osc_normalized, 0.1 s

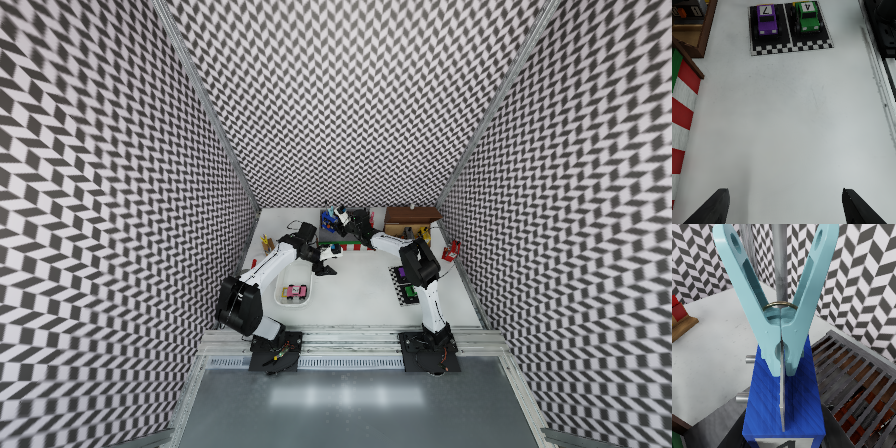R 506 75 154, 59 74 -32, 78 -62 0, 34. L 257 75 174, -3 -75 -66, -100 3 2, 71. Camera -112 59 896, 63 1 -77, 0 -100 -1

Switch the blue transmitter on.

[0.006, 0.007, -0.018, -0.005, -0.004, 0.006, 1.00, 0.000, 0.000, 0.000, 0.000, 0.000, 0.000, -0.33]
